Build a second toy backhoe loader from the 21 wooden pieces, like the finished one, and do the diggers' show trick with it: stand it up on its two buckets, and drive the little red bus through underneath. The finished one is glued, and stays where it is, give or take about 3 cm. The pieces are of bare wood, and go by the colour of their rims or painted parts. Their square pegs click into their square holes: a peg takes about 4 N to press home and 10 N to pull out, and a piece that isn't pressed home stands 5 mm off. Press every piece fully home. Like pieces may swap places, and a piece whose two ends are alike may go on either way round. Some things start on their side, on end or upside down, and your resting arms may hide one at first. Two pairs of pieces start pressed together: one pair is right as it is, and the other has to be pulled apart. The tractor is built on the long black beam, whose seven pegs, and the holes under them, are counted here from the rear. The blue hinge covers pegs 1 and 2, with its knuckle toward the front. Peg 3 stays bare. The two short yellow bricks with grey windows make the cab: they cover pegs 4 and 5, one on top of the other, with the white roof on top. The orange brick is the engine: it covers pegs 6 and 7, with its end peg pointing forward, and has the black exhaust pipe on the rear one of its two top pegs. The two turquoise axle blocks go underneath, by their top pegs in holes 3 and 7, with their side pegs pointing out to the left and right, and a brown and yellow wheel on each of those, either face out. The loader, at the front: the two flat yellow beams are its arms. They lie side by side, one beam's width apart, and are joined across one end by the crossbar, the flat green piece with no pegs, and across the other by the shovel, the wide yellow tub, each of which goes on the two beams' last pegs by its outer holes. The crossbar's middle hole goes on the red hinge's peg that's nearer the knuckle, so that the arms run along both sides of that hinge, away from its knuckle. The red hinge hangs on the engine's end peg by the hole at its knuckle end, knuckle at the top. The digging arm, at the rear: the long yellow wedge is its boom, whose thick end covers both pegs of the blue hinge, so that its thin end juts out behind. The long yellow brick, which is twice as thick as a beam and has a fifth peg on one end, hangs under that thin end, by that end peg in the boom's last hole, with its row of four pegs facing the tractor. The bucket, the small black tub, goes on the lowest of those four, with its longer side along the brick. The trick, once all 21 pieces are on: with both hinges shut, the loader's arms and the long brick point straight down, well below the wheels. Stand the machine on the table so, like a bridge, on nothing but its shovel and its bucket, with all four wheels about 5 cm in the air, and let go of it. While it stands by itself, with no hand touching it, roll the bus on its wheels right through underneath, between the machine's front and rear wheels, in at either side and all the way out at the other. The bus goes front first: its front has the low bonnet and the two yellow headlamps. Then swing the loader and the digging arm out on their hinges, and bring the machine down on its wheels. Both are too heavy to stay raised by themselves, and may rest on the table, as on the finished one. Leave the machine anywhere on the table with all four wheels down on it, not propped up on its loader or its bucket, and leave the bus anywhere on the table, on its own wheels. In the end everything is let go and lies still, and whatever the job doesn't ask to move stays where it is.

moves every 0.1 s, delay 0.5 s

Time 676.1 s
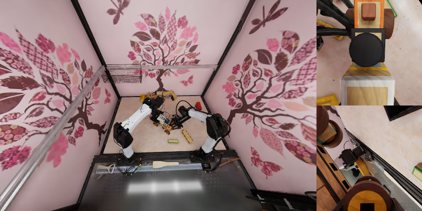C551 R525688341420542457555580477051 L503669344532595495441516421031

R500505501 L503502504
R500505501 L503502504
R501505501 L503502503
R501505500 L503502503
R501504499 L502502502
R500503499 L502501502
R500503499 L502501502
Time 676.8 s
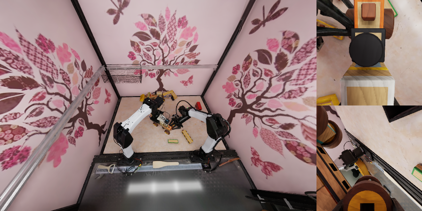C551 R525688341420543457555580477051 L503669345531595496440516421031

R500503499 L502501501
R500503499 L502501501
R500503498 L502501501
R500503498 L502501501
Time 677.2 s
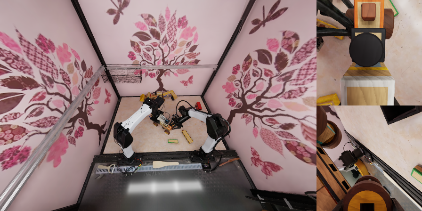C551 R525689342420543458555580477051 L504669345531595497440517422031

R500502498 L502500501
R500502498 L502500501
R500502499 L502500501
R500502498 L502500501
R500501498
R500501498 L502500501
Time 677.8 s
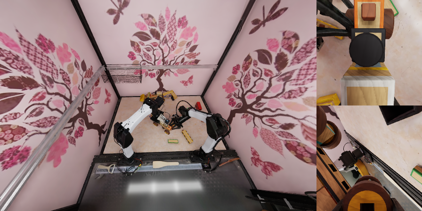C551 R525689342420543458555580477051 L504670345530595497440516422031

R500501499
R500501499
R500501498
R500501498
R500501498499499500514
R500501498499499500512
R500501498499499500511
R499500498
R499500498
R499500498
R499500498
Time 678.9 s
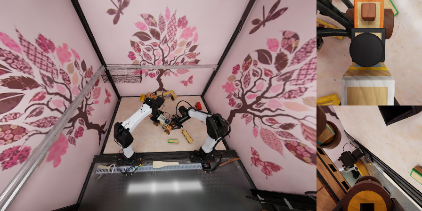C551 R525689342420543458556580477062 L504670345531595497440517422031

R499500498
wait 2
R505494503
R511488507
R521480512 L501499499498494501490
R529475516501500500500 L502499496496489502490
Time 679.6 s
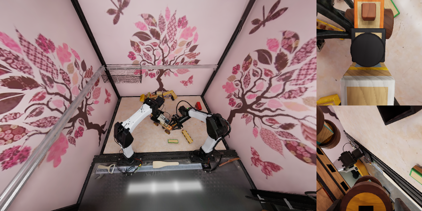C551 R525689341420543458556580477062 L504670345531595497440517422031

R536478514508498493500 L502502489492482503490
R539479511516494488500 L501507482488477506490
R540482510528490478500 L498518475485474508490
R542483512538488471500 L494526473483473509490
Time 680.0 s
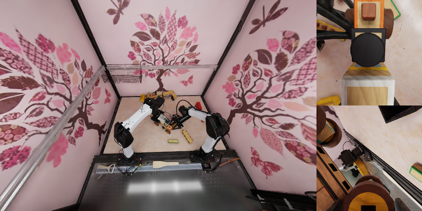C551 R527687343421543456556580478062 L506669346533594498442519421031

R546486520545491466500 L490536472483474510490
R551491529548495464500 L488537473485474509490
R554500538546500462500 L489535479489475508490
R556504547546504462500 L490532483493477506490
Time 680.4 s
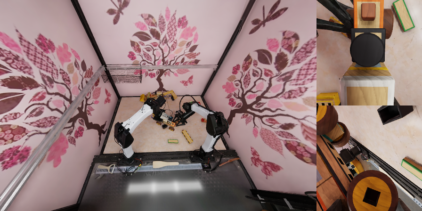C551 R535682347425551457561578485062 L510668347538592503457520412031

R556501551546509463500 L489527487496482505490
R556496551545512465500 L489524489498486505490
R550498547539513472500 L488518492500491505490
R544503545533513479500 L487514493501494505490
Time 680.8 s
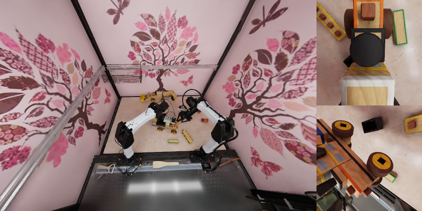C551 R547675351449584481581554524062 L513681340534594496483502401031

R533508537524511486500 L485509493502497505490
R524508531518509491500 L484507492502499506490
R517500527515507495500 L483504492501500507490
R514494524513507497500 L483503492501501507490
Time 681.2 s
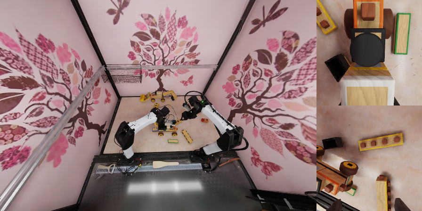C551 R560675360477596516592517535062 L515691337535594496500496400031

R513490521512507498500 L482504492501501507490
R513490519511507498500 L481507491501501508490
R513490517510507498500 L480506490500502508490
R513490516510507498500 L480505490500502508490
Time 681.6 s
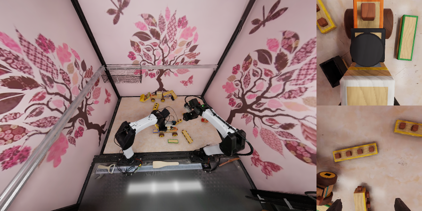C551 R564681363486596526594504534062 L516694338536593498503497400031

R513491516510507498500 L479505490500502509490
R513491516510507498500 L479505490500502509490
R513491516510507498500 L479505490500502509490
R513491516510507498500 L479505490500502509490
